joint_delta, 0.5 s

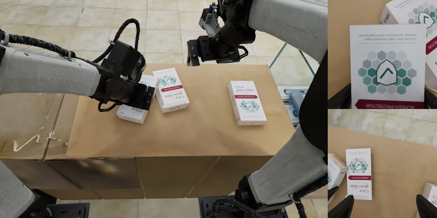R joints 5 96 75 -46 -9 -4, 388 -180 137, 38 19 -91, 22 -97 -11, 93. L joints -33 101 52 -10 0 -12, 338 21 33, 43 -29 -85, -38 -92 12, 88. Camera -52 -20 558, 55 -6 -84, -5 -100 4

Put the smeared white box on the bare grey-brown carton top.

R500500500500500500501 L501501504499511499491
